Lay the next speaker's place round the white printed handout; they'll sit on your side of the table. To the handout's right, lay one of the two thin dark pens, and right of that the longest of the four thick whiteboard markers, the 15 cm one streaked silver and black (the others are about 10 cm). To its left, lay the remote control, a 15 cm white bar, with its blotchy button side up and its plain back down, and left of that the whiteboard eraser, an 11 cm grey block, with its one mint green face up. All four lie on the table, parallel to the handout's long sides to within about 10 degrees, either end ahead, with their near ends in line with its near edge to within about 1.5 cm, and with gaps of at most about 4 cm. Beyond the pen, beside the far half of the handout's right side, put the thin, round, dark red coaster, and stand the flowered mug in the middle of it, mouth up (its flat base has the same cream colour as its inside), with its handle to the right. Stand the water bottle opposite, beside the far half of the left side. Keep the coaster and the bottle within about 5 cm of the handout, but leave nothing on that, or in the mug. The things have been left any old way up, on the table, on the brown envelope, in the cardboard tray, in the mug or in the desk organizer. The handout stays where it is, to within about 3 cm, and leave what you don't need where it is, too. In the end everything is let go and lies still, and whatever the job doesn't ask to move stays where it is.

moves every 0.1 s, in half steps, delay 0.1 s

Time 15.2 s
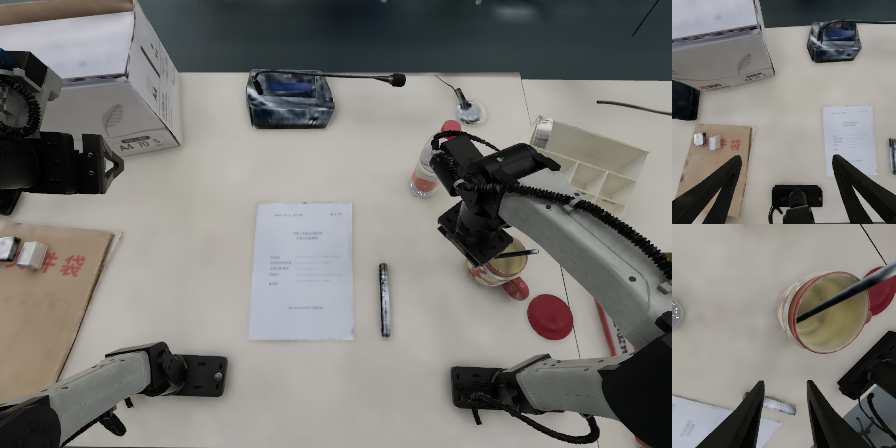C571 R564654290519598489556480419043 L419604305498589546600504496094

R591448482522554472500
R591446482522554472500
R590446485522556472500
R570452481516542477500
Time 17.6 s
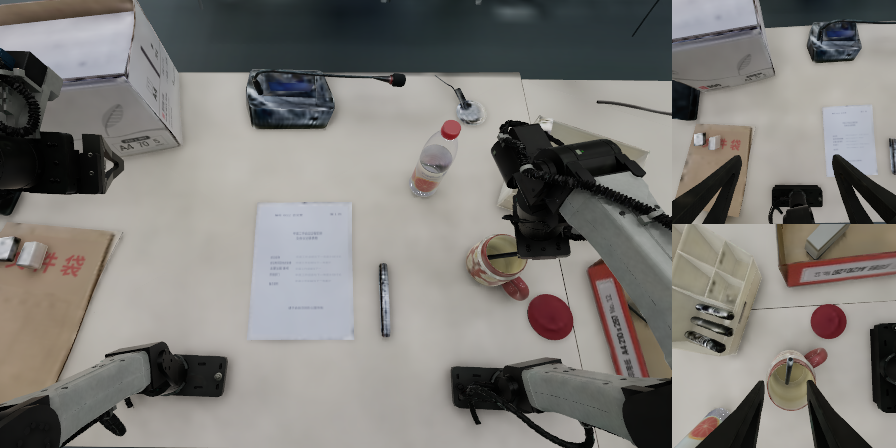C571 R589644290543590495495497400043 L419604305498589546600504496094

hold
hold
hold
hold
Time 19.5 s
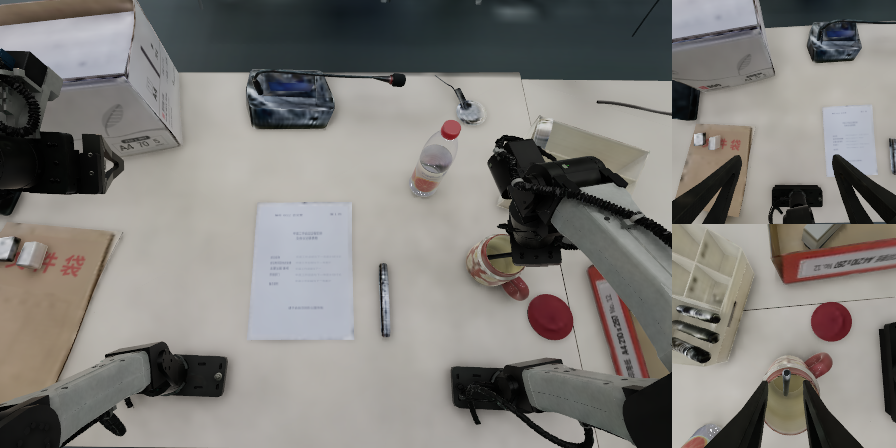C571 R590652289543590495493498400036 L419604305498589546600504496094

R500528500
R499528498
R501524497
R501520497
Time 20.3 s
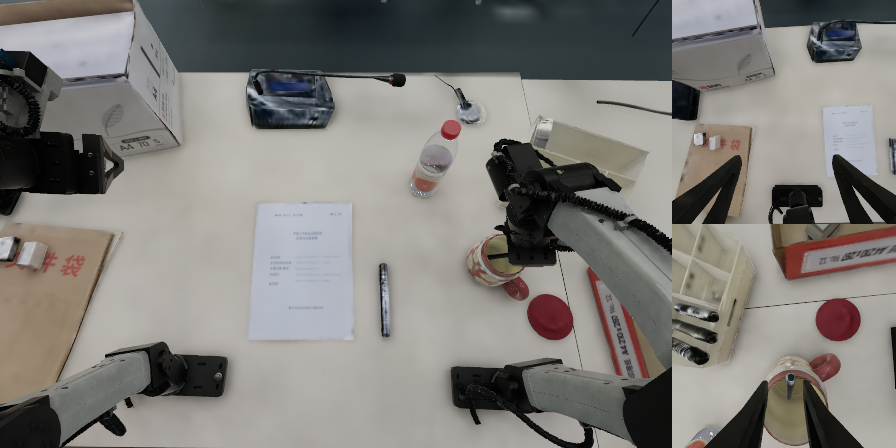C571 R590655289543590497492500400036 L419604305498589546600504496094

R500510496
R499506498
R497504499
hold
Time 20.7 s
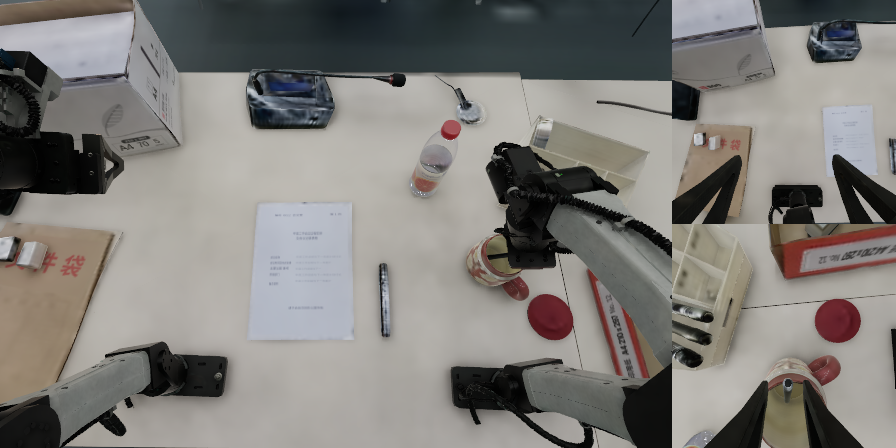C571 R591656289543590496493499400036 L419604305498589546600504496094

hold
hold
hold
hold
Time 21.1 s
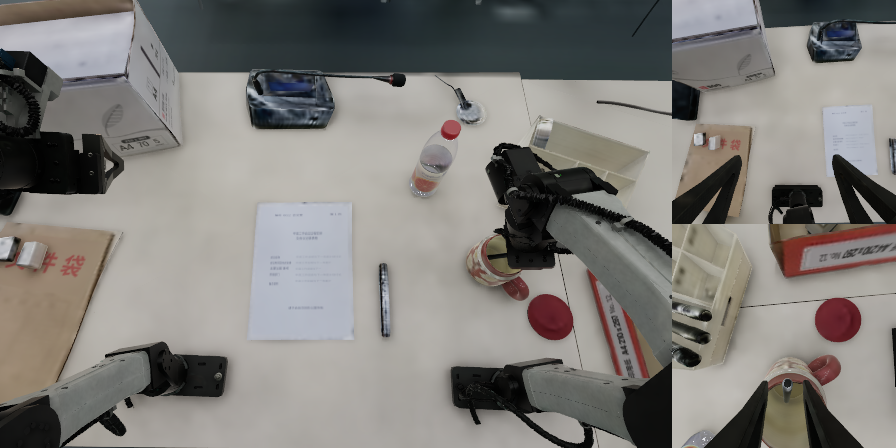C571 R590656289542591496493499400036 L419604305498589546600504496094

hold
R500498500500500500464
R500498500500500500464
R500500500499500498487
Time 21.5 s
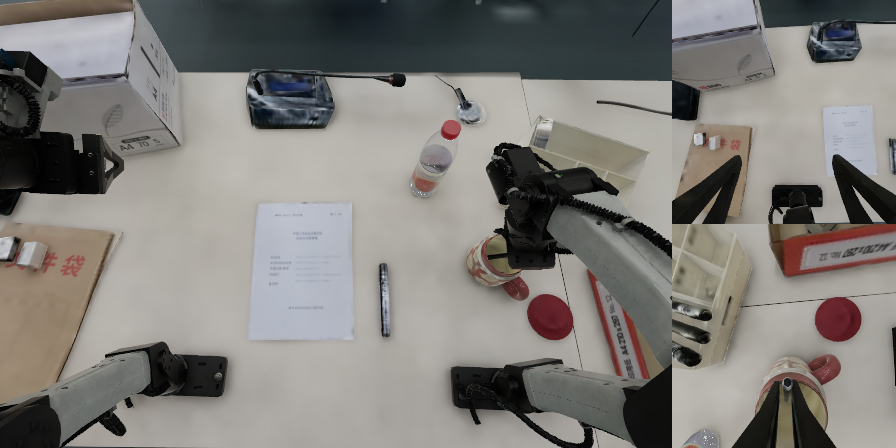C571 R590656289542591496493499400010 L419604305498589546600504496094

R500500500499500498492
R500500500499500498492
R500500500499500498492
R514478498
R527456496
R541426494
R552402493
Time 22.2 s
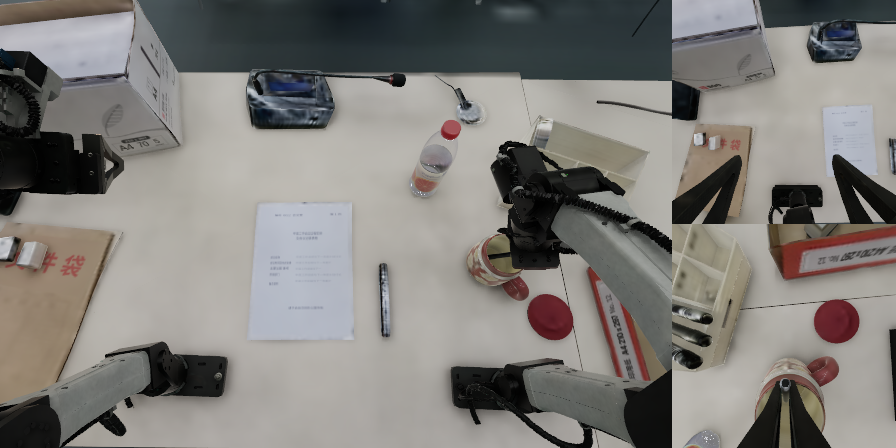C571 R592654289541591496492499400008 L419604305498589546600504496094

R557392489
R558392482495496498492
R556390478490492498492
R553386476488486499492
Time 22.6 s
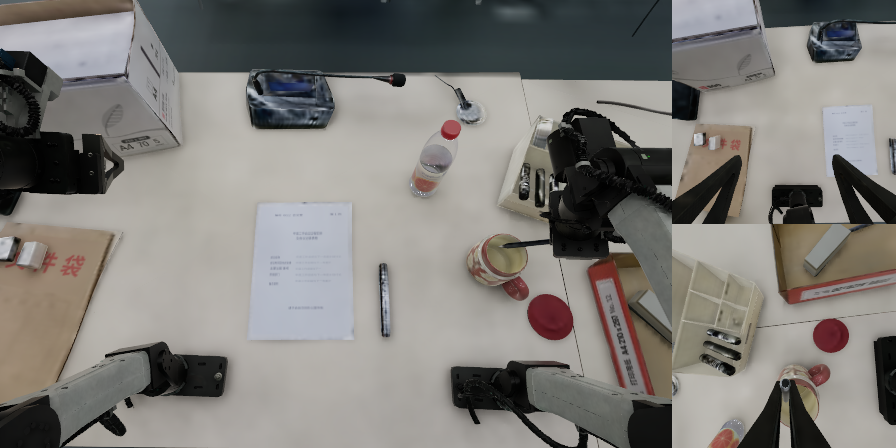C571 R601639289541591499490503401008 L419604305498589546600504496094

R519408476483472506492
R489436472476462511492
R452480474471454518492
R433506478470452521492
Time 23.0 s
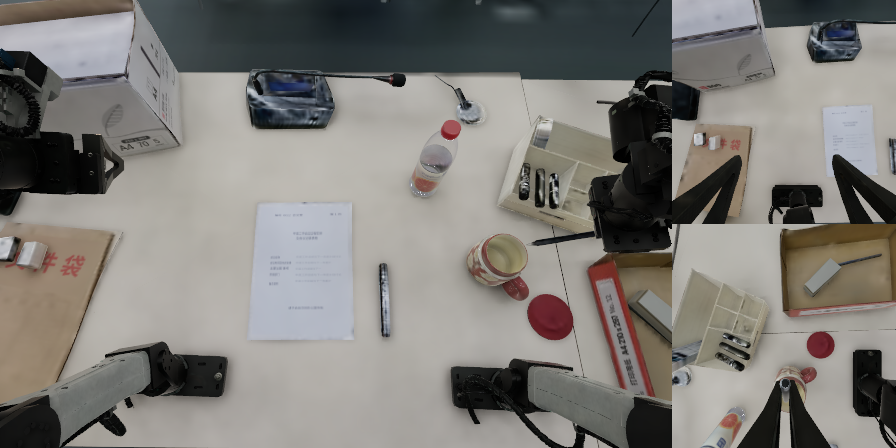C571 R605625288539592499500499400008 L419604305498589546600504496094

R417524488473452522492
R413534492477454522492
R414544489477458522492
R417548488474460521492
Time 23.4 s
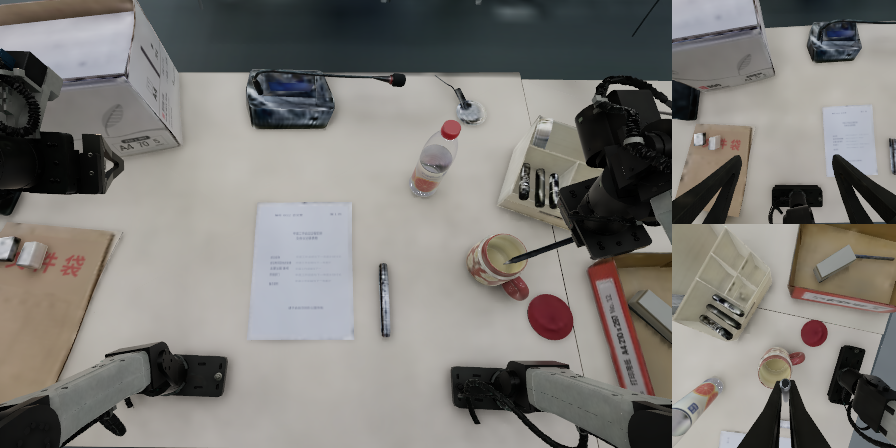C571 R594627286531595497524489404008 L419604305498589546600504496094

R417546492477460522492
R414548496479462521492
R413552498479462521492
R411554504479462521492
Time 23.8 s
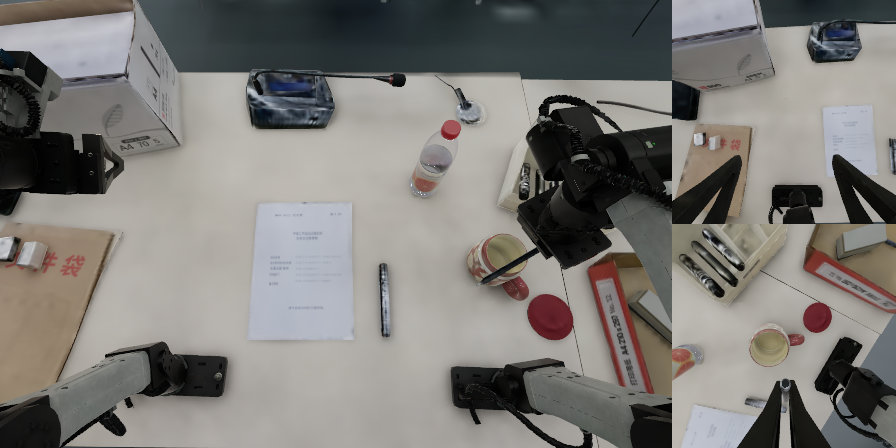C571 R583633284524597492544482412008 L419604305498589546600504496094

R412554506481462520492
R410554506481462522492
R409554505481462522492
R409554505481462522492
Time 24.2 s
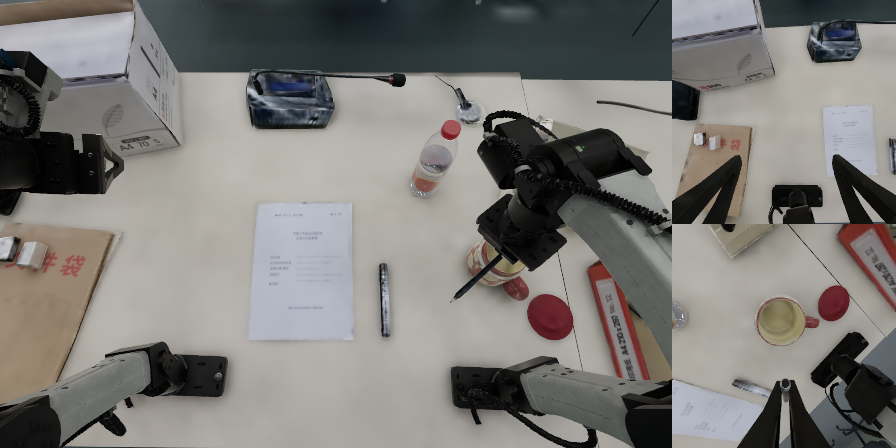C571 R571640284518598487562479425008 L419604305498589546600504496094

R409554505480460523492
R409556503480460523492
R410556500480460523492
R407554499480460523492
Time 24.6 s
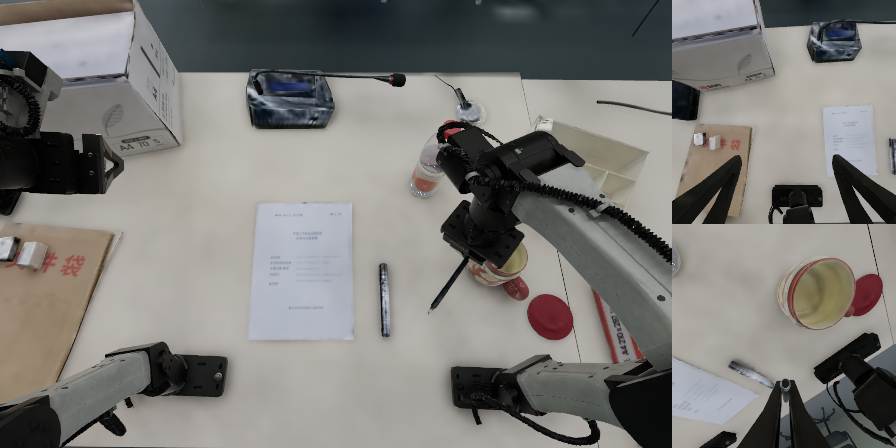C571 R559647285512597481578479441008 L419604305498589546600504496094

R407554499480462523492
R407552499480462523492
R403550501481462524492
R401544504483460525492
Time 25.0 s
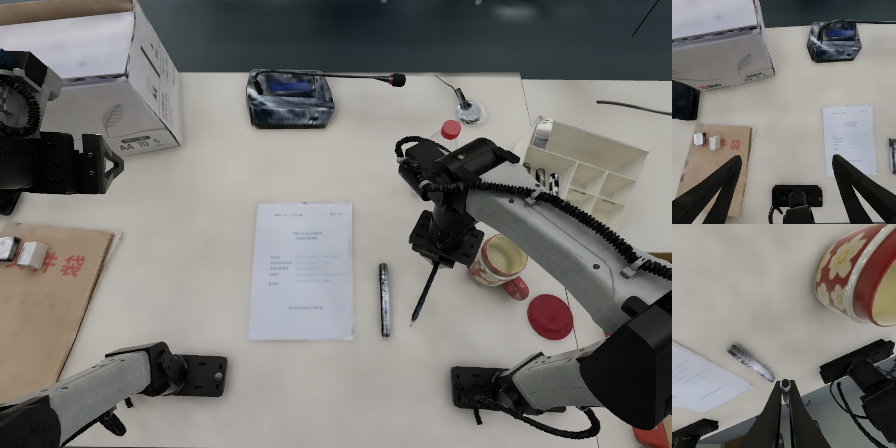C571 R548655284510596473589480459008 L419604305498589546600504496094

R399542505484460527492
R401542504483460525492
R402544502481460526492
R401546500481460524492
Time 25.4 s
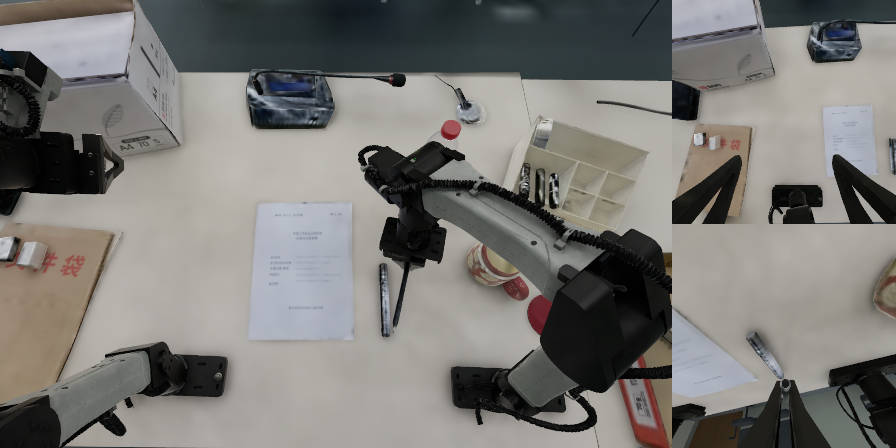C571 R536662285507594467597486479008 L419604305498589546600504496094

R409550498481464524492
R419550496483468521492
R438544494486476517492
R454542495489484514492
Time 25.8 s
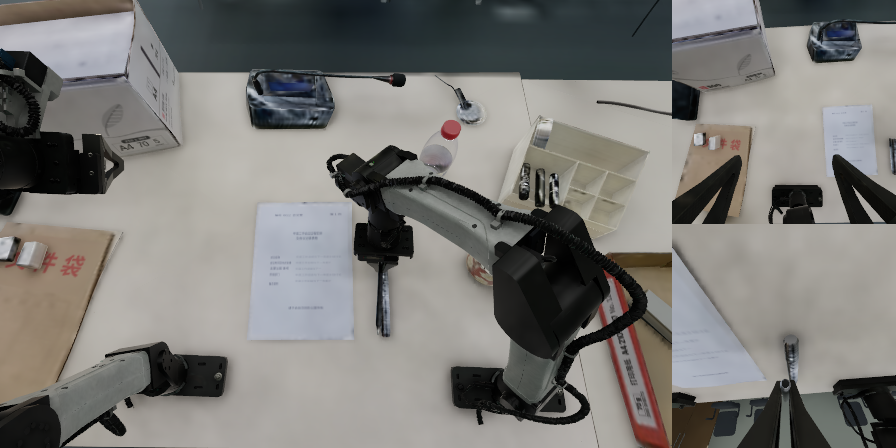C571 R525669285506592460600493497008 L419604305498589546600504496094

R463540497492490512492
R471540498493494510492
R474540497493496508492
R477538493492496506492
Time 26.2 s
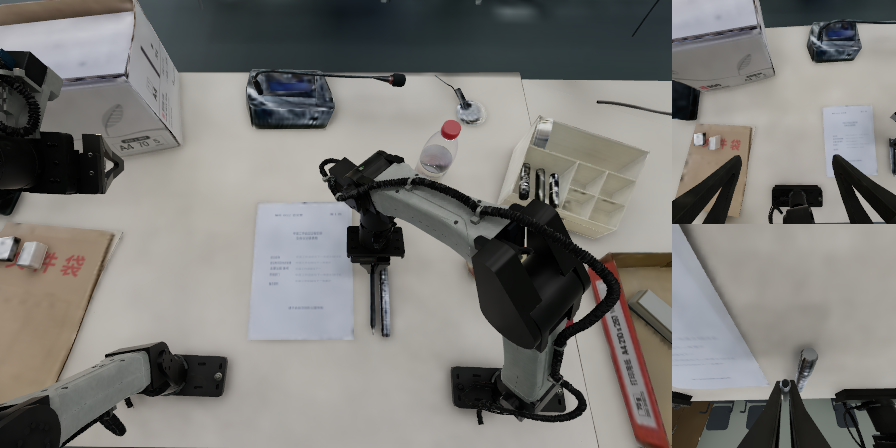C571 R522673286504591460600497502008 L419604305498589546600504496094

R482538491491496504492
R483538488493496503492
R487538486492498502492
R489540485492498502492
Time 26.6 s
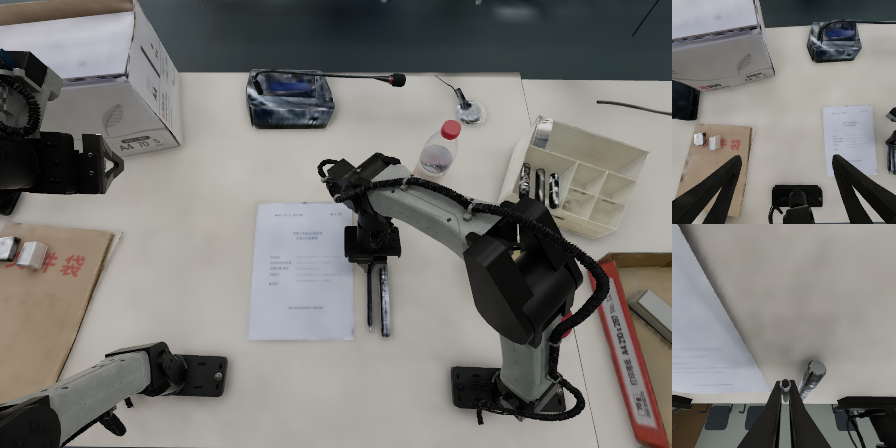C571 R520676287503592460600498503008 L419604305498589546600504496094

R490534483489498501492
R491530485489498501492
R491524485489498501492
R490522483491498500492
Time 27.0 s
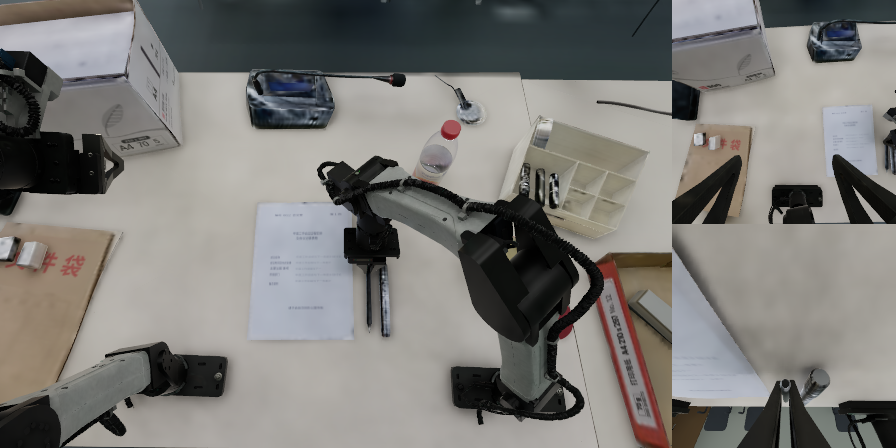C571 R520678287503592460600498503008 L419604305498589546600504496094

R491520485492498502492
R491520485492498502492
R493518485492500502492
R497512488494500501492
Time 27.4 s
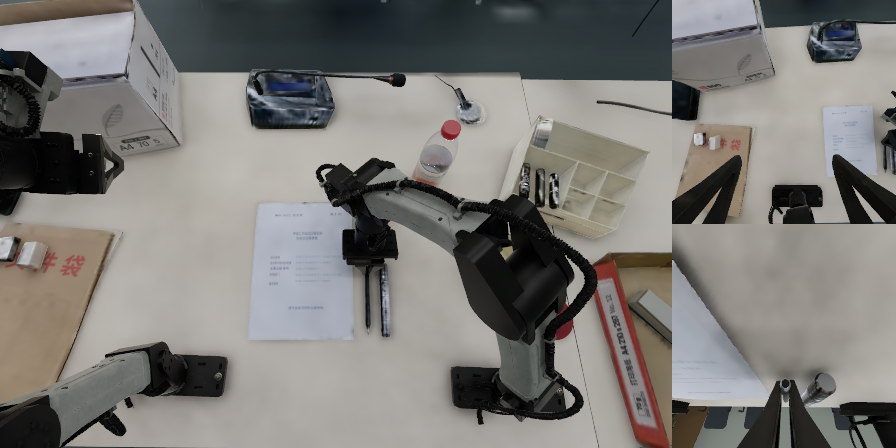C571 R519679286503591459600499504008 L419604305498589546600504496094

R497506495
R499504498
hold
hold
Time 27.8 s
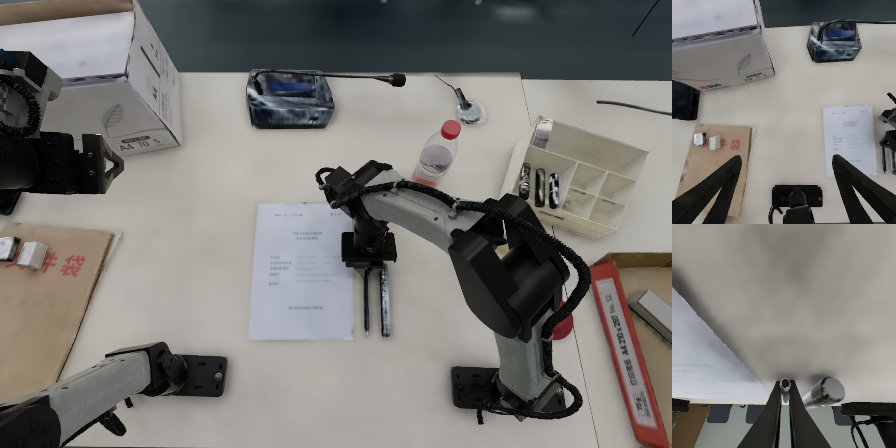C571 R519680285502590456600499503008 L419604305498589546600504496094

hold
R500502500501500497515
R500502500501500497515
R500502500501500497512
R505502502
R506502504
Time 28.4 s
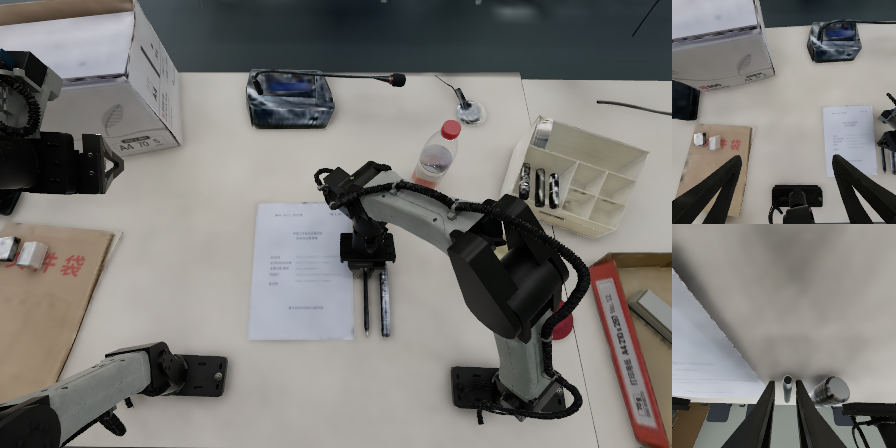C571 R518680284502590456600500504022 L419604305498589546600504496094

R505502502
R504482500500500500500
R506462499
R511428495
R515396493
R510400498
R507414501504500505500
R507434501504500505500
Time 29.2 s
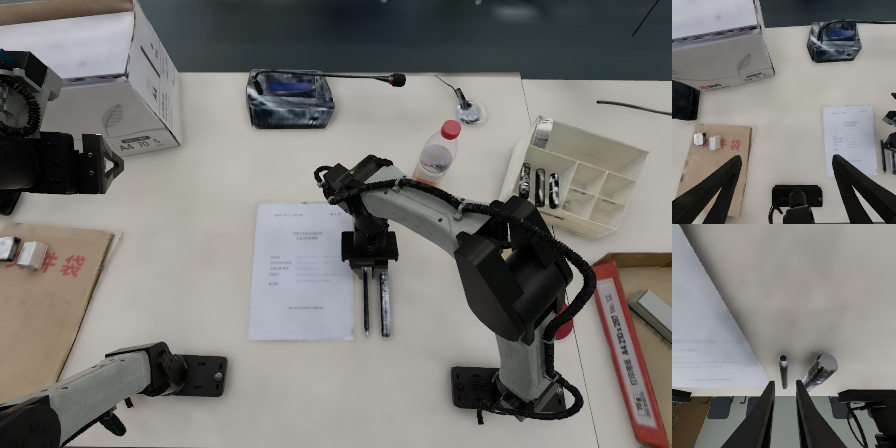C571 R519675283503589454600498504022 L419604305498589546600504496094

R507448501504502505500
R504450505507502506500
R503452505507500506500
R500456504507500506500
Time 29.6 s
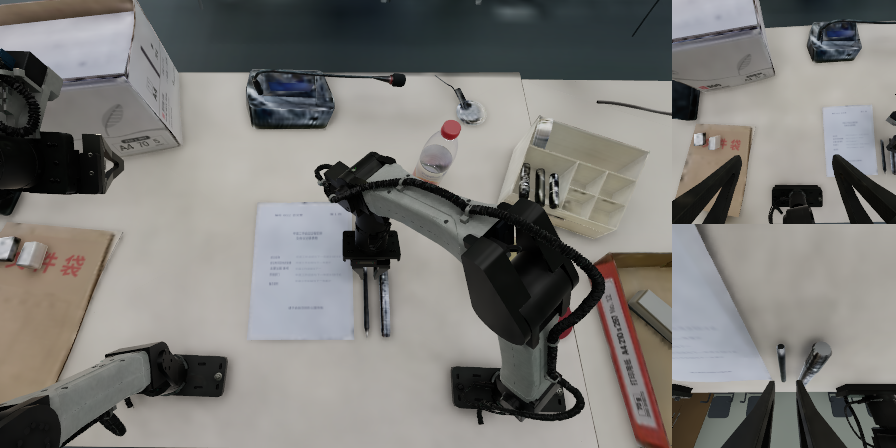C571 R520672283504589454600498504022 L419604305498589546600504496094

R500468504504500505500
R502486504
hold
hold
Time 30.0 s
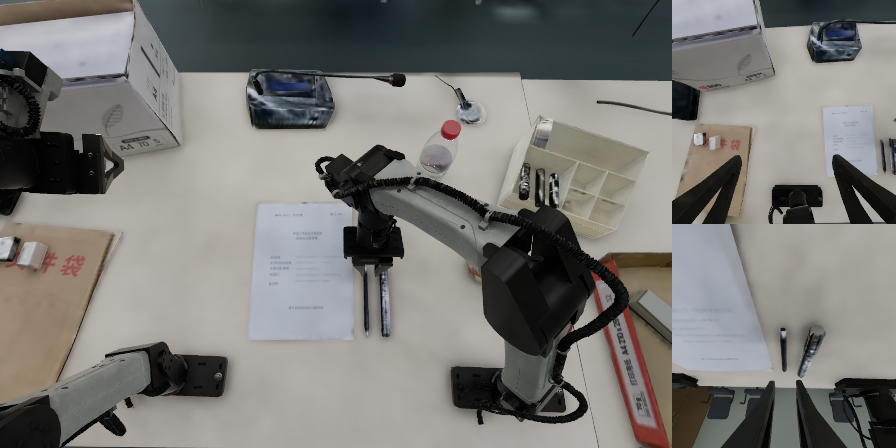C571 R520667283502590456600500504022 L419604305498589546600504496094

R499504503
R499504503
R499504503
R499504503
R499504503
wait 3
R519492502504500505540
R537480505507500510540
R559466503512498516540
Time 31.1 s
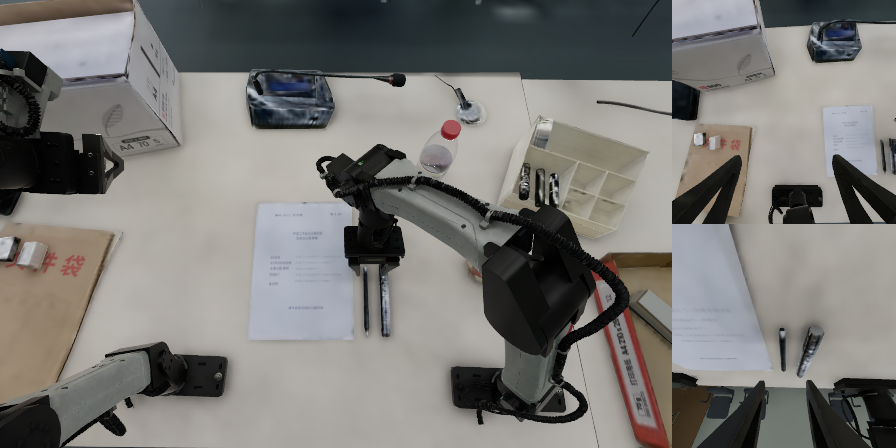C571 R521667283501590456600500504051 L419604305498589546600504496094

R568454504516496521532
R570454503521494521522
R568458504521492521506
R569466501521490517500
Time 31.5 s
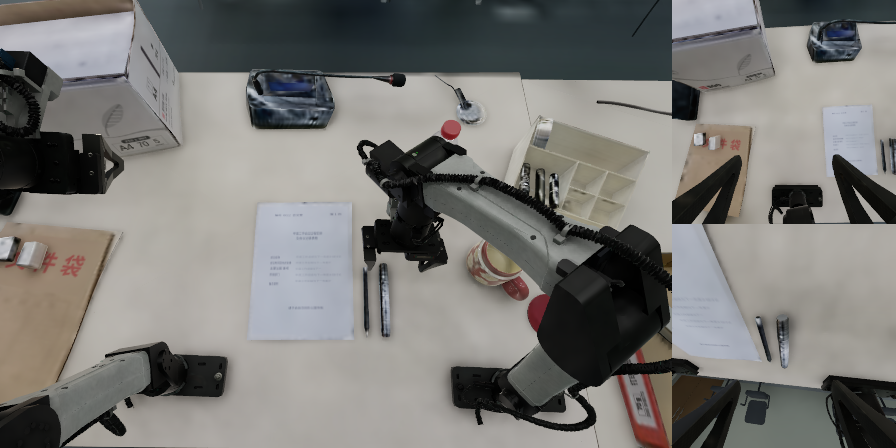C571 R532659284492592462600509503093 L419604305498589546600504496094

R571470500522490514500
R572474498524488513500
R573474495524488513500
R574476494525488511500
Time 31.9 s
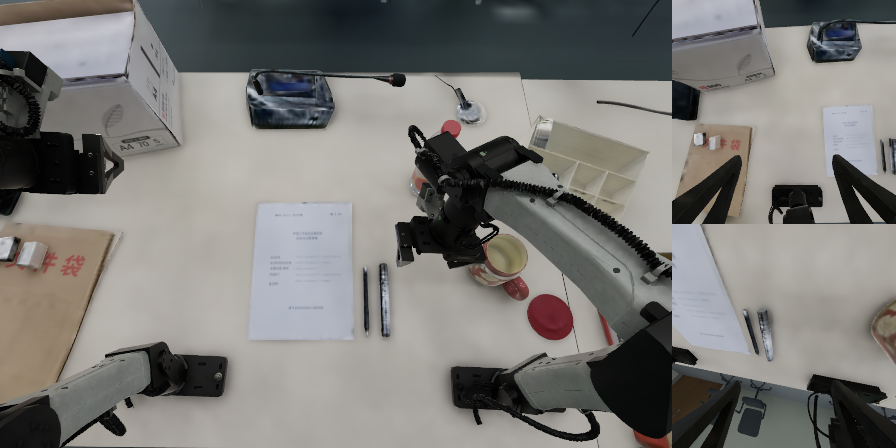C571 R545653284485595472598517505093 L419604305498589546600504496094

R577480491524488509500
R579484485522486505500
R579488481521486503500
R579492476521486501500
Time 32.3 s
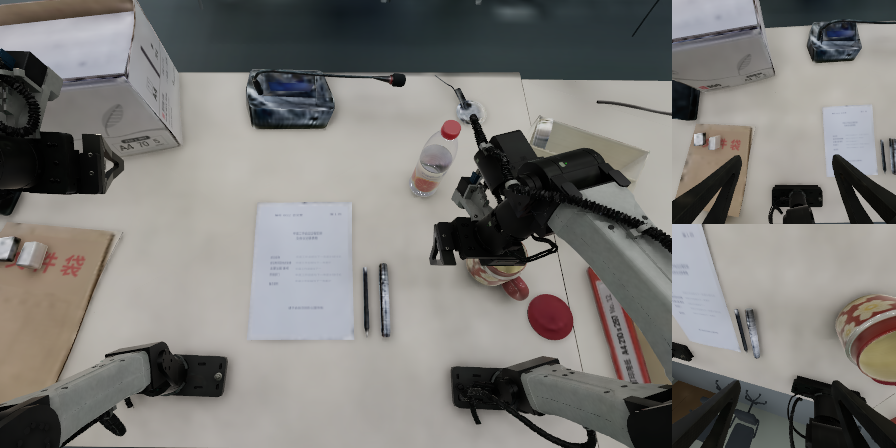C571 R558648284481597485597521509093 L419604305498589546600504496094

R580496472520486500500
R581500469519486498500
R578504468519484498500
R576508465518484496500
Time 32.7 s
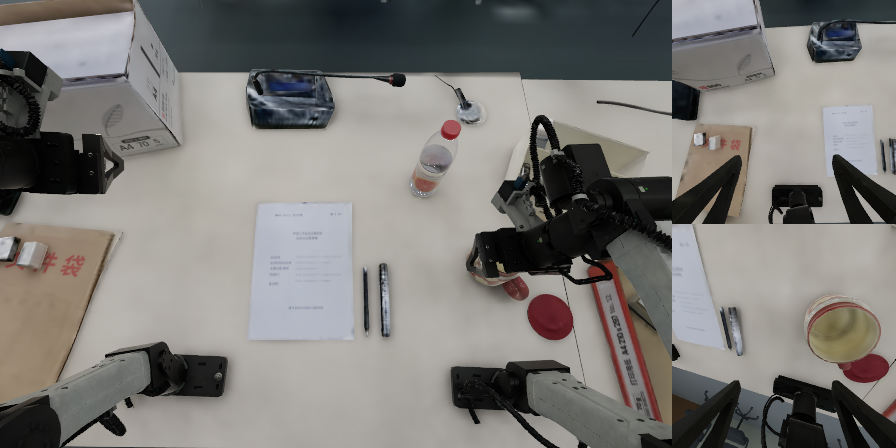C571 R572645282481598496597520512093 L419604305498589546600504496094

R574512464517482494500
R573514462515482491500
R573518462515482489500
R571520463512482488500
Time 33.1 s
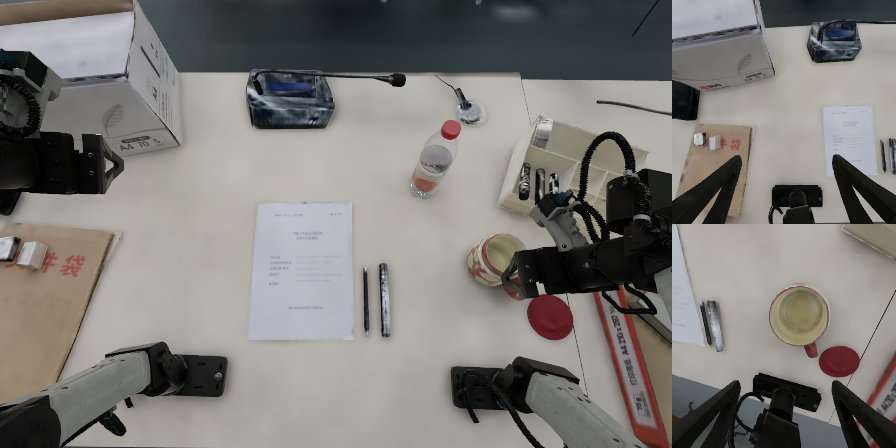C571 R585645277484599505598515515093 L419604305498589546600504496094

R572522464512480488500
R572522464511480486500
R573524466510480484500
R569530468509480482500
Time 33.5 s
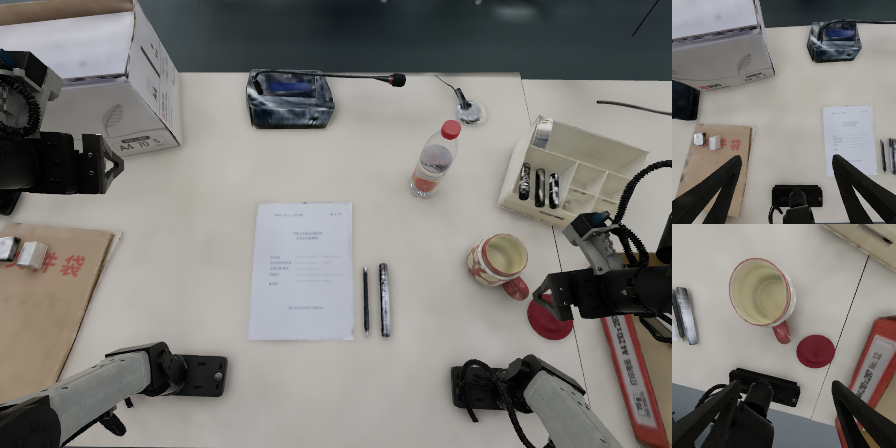C571 R598647270489599509598509517093 L419604305498589546600504496094

R571536472511480482500
R565550474509480482500
R560560477509482482500
R544574482508482485500
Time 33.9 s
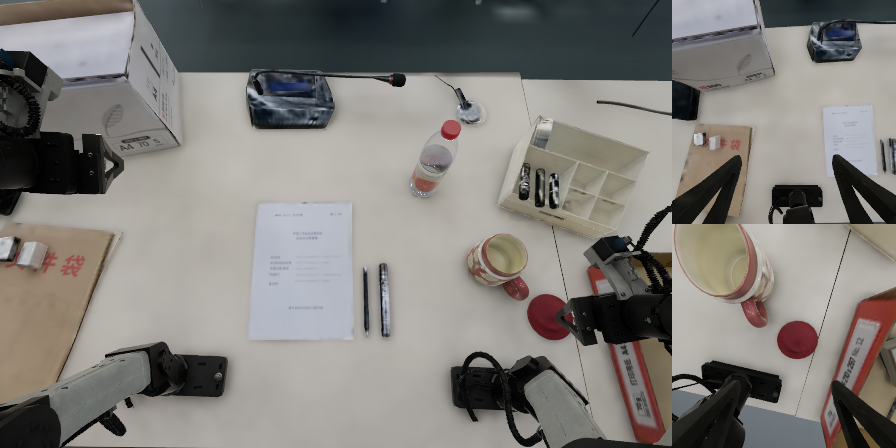C571 R608651263493599511598504519093 L419604305498589546600504496094

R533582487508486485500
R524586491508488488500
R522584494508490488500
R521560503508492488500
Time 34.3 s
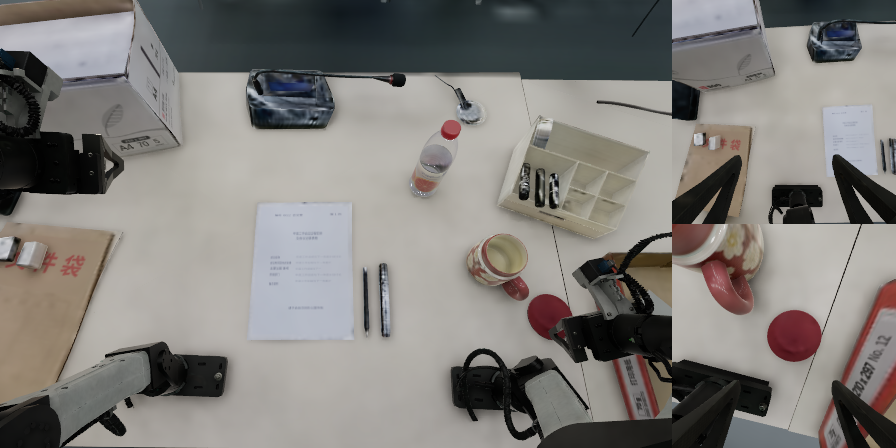C571 R610664258494599511597503524093 L419604305498589546600504496094

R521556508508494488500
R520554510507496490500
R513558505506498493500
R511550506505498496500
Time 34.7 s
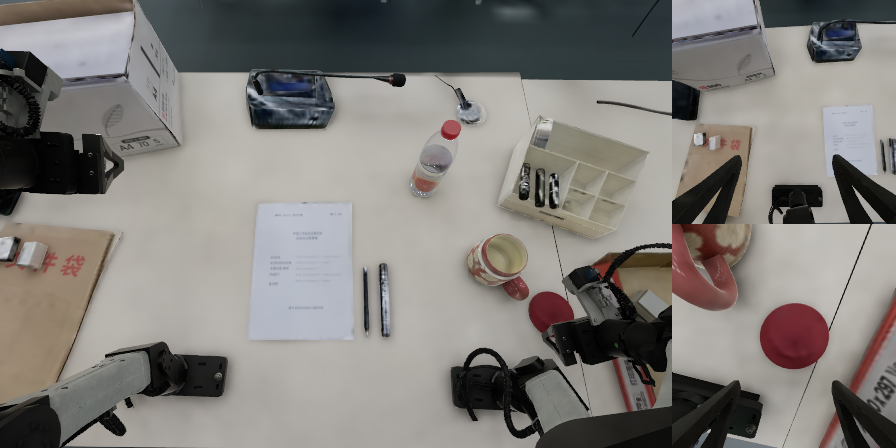C571 R611671257496599512597500526093 L419604305498589546600504496094

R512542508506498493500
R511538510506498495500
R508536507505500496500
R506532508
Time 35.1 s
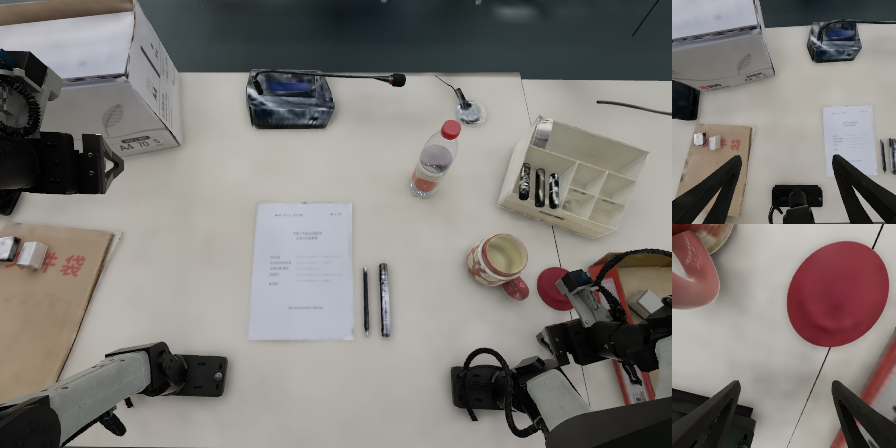C571 R612677257497599513596499526093 L419604305498589546600504496094

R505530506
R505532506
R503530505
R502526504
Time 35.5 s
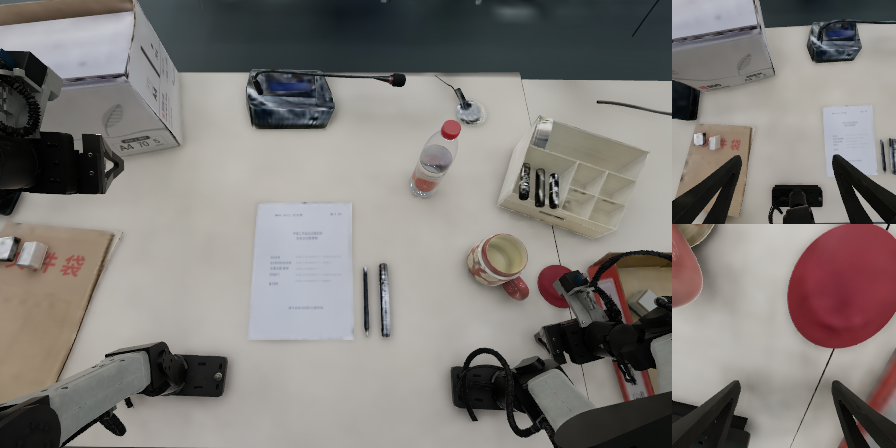C571 R613679257498599513596499526093 L419604305498589546600504496094

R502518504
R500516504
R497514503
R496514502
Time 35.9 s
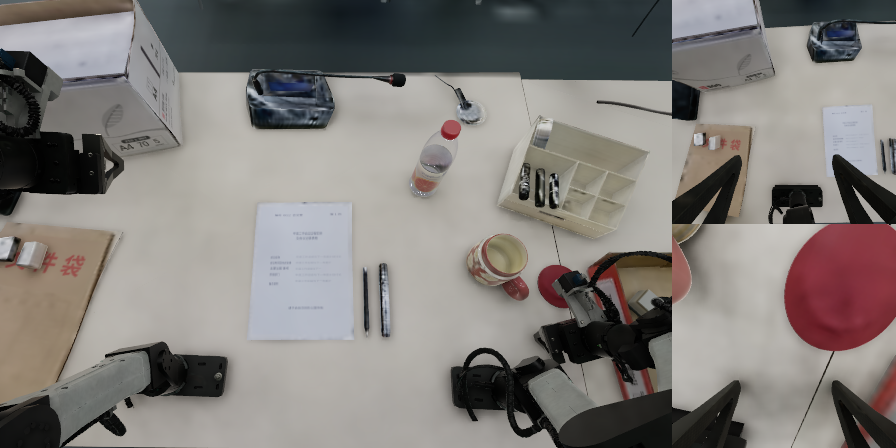C571 R613680258499599513596498526093 L419604305498589546600504496094

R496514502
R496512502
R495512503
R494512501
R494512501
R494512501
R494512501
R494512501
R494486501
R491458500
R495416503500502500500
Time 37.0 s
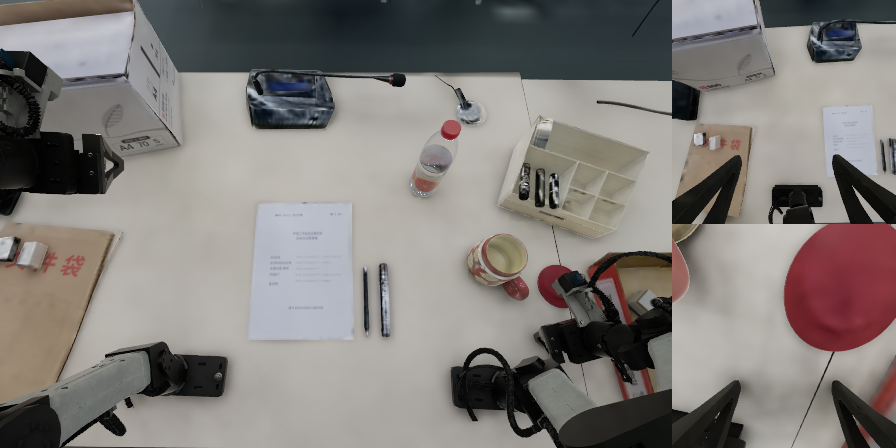C571 R613680258499599513596498526093 L419604305498589546600504496094

R498380505502506499500
R496394511496520502500
R481428507492536510500
R472470506487548515500
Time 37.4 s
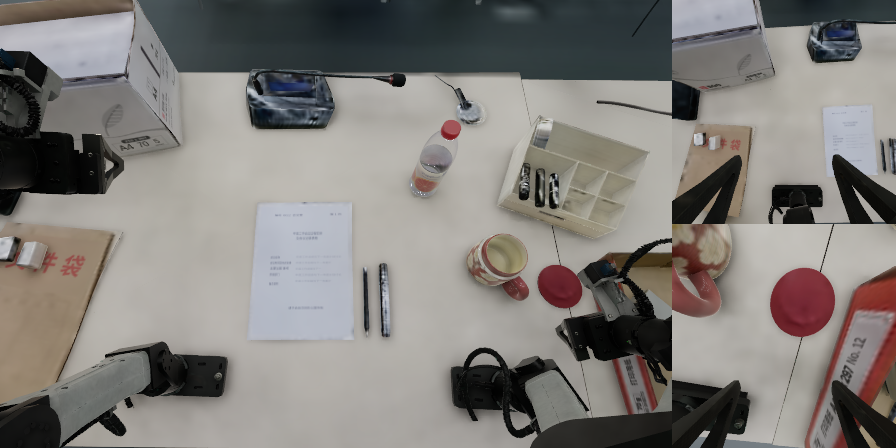C571 R616665260504599516597493522093 L419604305498589546600504496094

R479484507486554513500
R491490513487558506500
R499490518488562503500
R503490521491562500500
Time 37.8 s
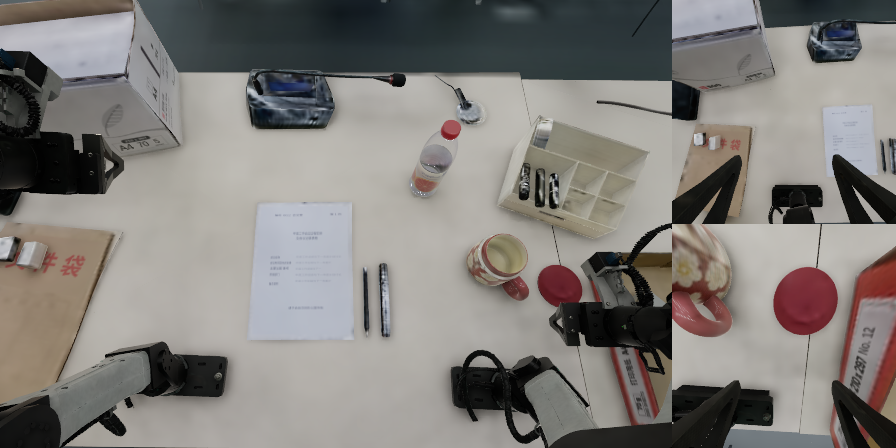C571 R613664261501600509600499501093 L419604305498589546600504496094

R508488523492564497500
R509488524495564494500
R513488527496564491500
R513488529499562489500
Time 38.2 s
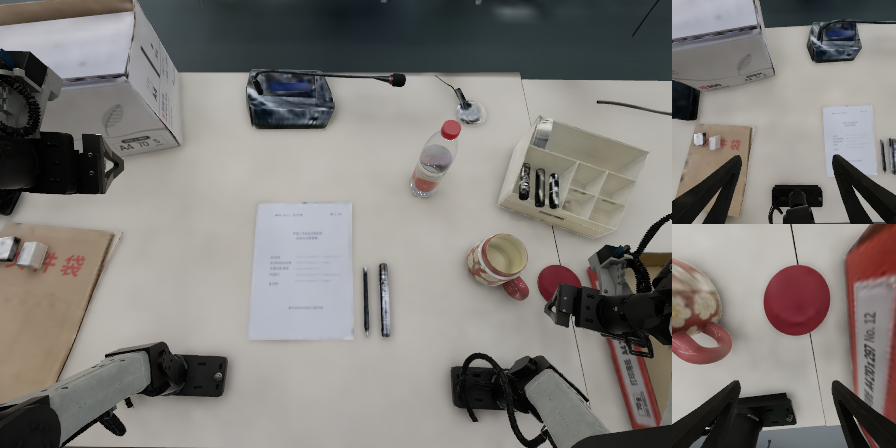C571 R611664263501600503597500474093 L419604305498589546600504496094

R517488532500562487500
R520488535502562486500
R521488536504564485500
R522488538506564484500
